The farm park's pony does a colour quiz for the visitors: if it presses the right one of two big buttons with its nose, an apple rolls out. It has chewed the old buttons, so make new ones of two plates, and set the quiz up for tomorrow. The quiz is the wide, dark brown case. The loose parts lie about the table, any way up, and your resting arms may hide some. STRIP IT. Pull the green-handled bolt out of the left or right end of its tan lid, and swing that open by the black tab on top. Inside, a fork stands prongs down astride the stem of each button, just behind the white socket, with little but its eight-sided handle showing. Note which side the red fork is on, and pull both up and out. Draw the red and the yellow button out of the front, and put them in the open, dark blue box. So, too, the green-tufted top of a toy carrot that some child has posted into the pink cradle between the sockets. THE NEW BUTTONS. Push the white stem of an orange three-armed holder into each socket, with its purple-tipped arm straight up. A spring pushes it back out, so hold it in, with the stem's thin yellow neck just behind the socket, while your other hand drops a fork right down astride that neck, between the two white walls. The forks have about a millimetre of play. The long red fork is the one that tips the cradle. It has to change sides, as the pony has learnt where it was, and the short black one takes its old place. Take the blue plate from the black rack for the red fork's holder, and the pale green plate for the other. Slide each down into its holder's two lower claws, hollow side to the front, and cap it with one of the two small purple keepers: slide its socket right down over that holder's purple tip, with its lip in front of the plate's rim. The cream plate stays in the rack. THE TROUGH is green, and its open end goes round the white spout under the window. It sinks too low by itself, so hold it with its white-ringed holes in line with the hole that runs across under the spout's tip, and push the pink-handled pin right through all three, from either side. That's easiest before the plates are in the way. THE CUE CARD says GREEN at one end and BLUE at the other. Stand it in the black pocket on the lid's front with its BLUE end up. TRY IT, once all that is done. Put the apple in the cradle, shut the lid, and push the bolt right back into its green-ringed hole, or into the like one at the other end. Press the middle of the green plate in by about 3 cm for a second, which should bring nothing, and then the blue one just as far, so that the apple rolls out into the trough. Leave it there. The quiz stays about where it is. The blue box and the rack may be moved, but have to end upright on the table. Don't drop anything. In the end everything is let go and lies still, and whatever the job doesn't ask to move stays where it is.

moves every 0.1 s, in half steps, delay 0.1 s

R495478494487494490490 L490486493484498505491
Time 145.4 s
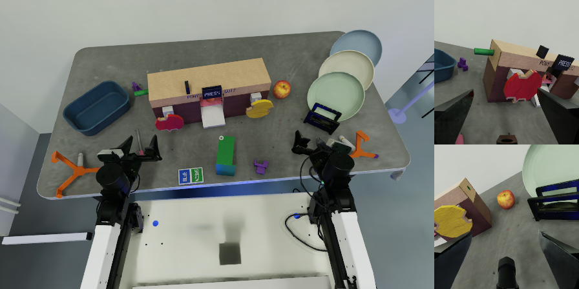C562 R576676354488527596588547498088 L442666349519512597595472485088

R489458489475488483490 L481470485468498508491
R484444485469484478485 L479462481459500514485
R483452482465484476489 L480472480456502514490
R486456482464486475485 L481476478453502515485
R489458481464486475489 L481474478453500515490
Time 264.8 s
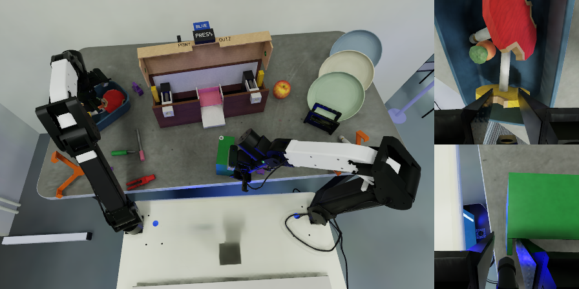C562 R510698327450586506511500599026 L377687388474596507566523428034

R495518504
R498514503
R502508501
R503504502
R504504501501502498473
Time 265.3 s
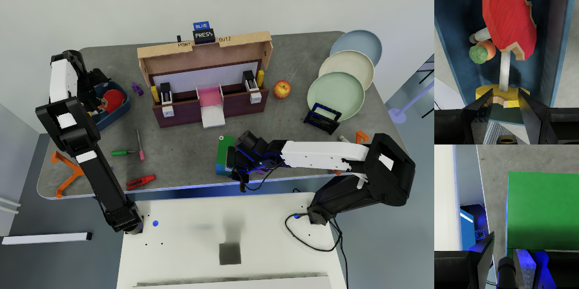C562 R509699327450586506511499599026 L377687388474596507566523428034

R506504502501502498473
R506504502501502498486
R504504501
R503504500
R503504500
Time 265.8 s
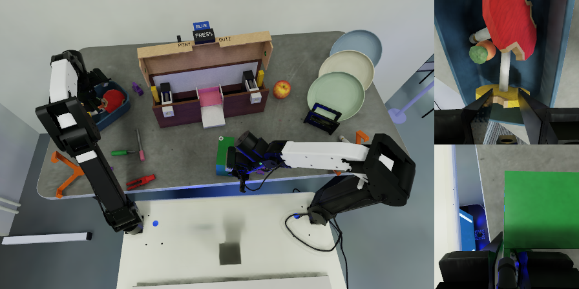C562 R509699327450586507511499599004 L377687388474596507566523428034

R503504500
R503502500
hold
R503502500
R503502500
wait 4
R506466502501498496497
R509430504502498491497
R514436518507494480497
R517462531512490474497
R530486536512490464497
R535486540511490463497
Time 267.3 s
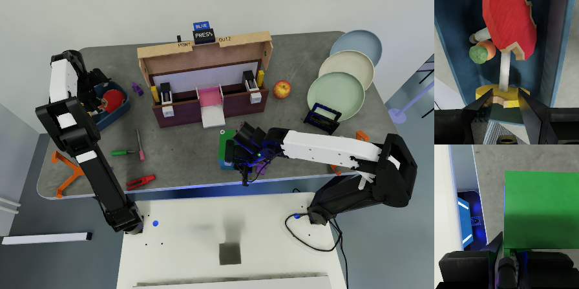C562 R515692331469595509508493599004 L377687388474596507566523428034

R530482546512488464497
R532484547510488464497
R534486548508488463497
R535486550508488463497
R536488548506488462497
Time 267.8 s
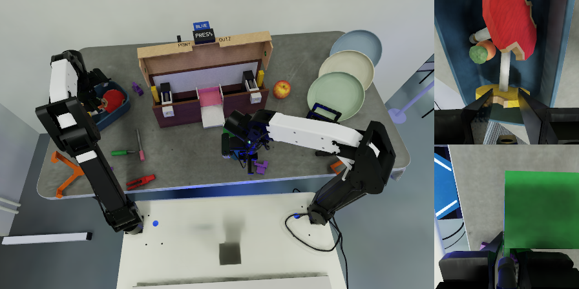C562 R524690342500599514497486599004 L377687388474596507566523428034

R538488549505488464497
R540490546504490462497
R546490542504490462497
R550492536505488461497
R554490534505488461497
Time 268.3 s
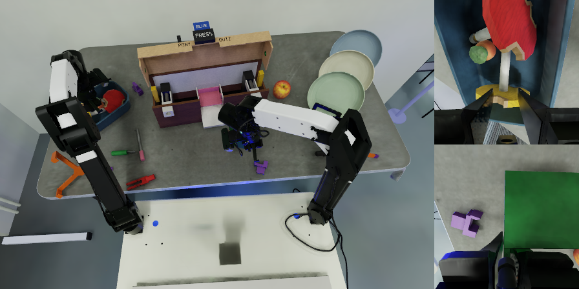C562 R535689351529594519486485598004 L377687388474596507566523428034

R557488531505490461497
R560486531505490461497
R564486529503490460497
R564486529503490460497
R563486530503490460497
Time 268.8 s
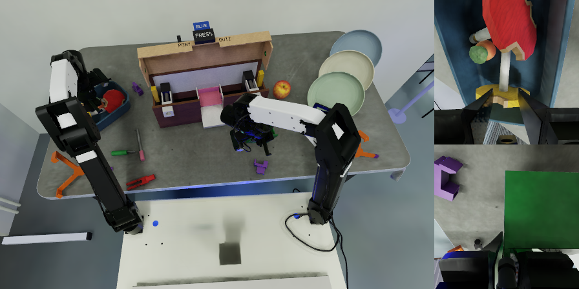C562 R550687358556579524475488596004 L377687388474596507566523428034

R563486530502490458497
R560486531503490457497
R557486531503490457497
R534488521501494473497
R527500521500494477497
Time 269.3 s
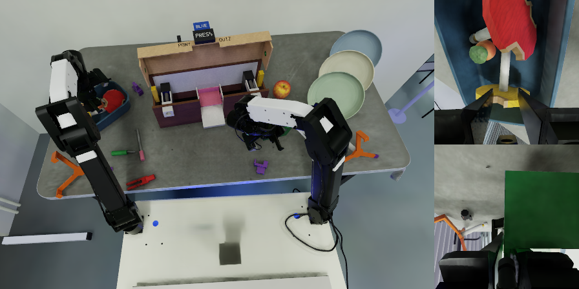C562 R563686364575559529467495594004 L377687388474596507566523428034

R525510519500494477497
R519510517502496481497
R509512512502498491497
R501516506
R499518504
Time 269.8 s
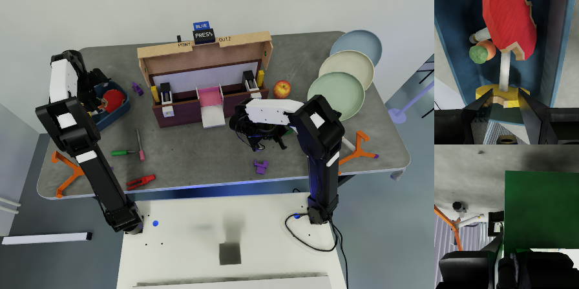C562 R566689366580551531465499594004 L377687388474596507566523428034

R499516504
R499514504
R500512503
R500512503
R500512503
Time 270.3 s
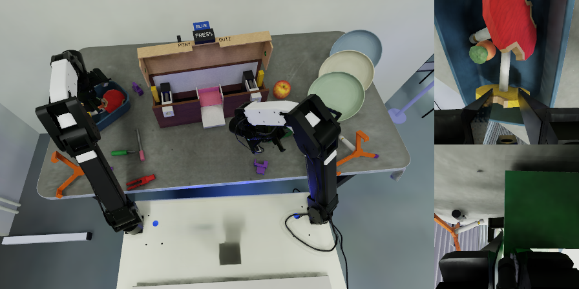C562 R566693366580552531465498594004 L377687388474596507566523428034

R499506504
hold
R500496503500498497518
R500496503501498498518
R500496503501498498514
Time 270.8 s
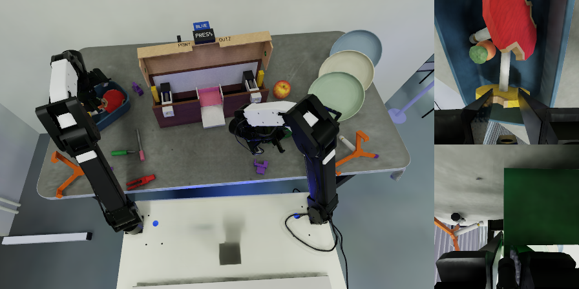C562 R566694367580551532464498593018 L377687388474596507566523428034

hold
hold
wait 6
R468478486498502503500
R437458474494502505500
R454460475485506516506
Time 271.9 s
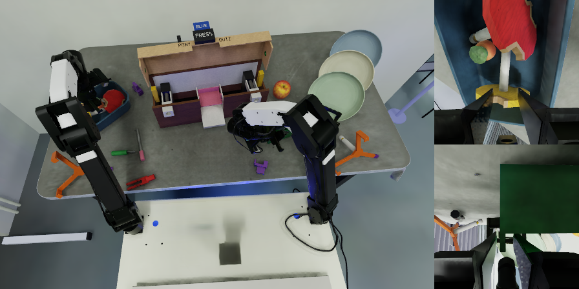C562 R560690366579553532463497593020 L377687388474596507566523428034

R492474481475512523506
R509480492470514530509
R502480494470510533507
R498484493469508534509
R495484494469506534506
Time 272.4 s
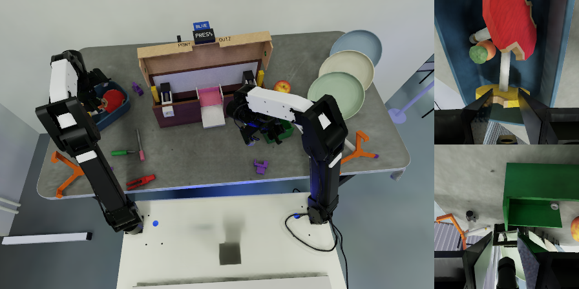C562 R558684364566574513471508595033 L377687388474596507566523428034

R496486495470504535509
R496488495471504538506
R498490496472504539509
R498492499475504539506
R498496499477502540509
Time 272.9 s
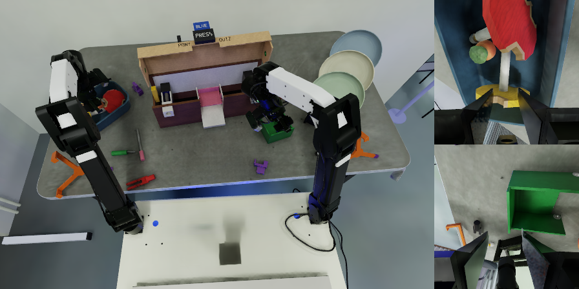C562 R559681364543590494472520594045 L377687388474596507566523428034

R500498500480502543506
R502500501483502545509
R499500504485502546506
R500502507489502547506
R498504506491500548500
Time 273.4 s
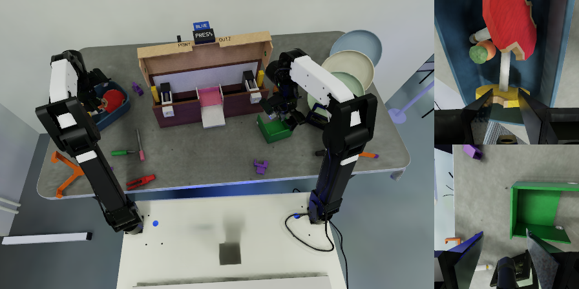C562 R561680365512597480469522592057 L377687388474596507566523428034

R501506506495500549500
R501508506495500549500
R501508506498500549500
R500508507498500549500
R498508506500500550500
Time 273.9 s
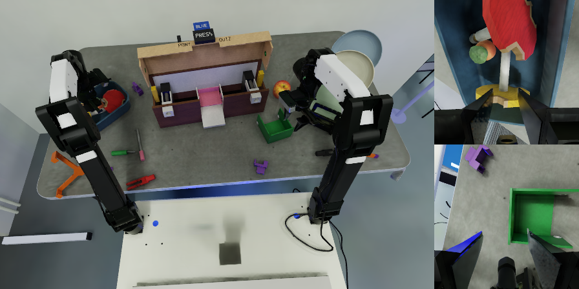C562 R564682365478595476464515592058 L377687388474596507566523428034

R498508506501502548500
R495506506500500533500
R495506506500500533500
R495506506500502540500
R498504503500504533500
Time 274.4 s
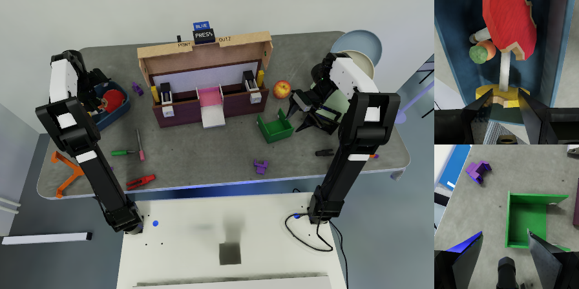C562 R566684366452584477463504593058 L377687388474596507566523428034

R495504504499504534500
R492504504500504540500
R495504504498504532500
R492498501499500517500
R489496501500500507500
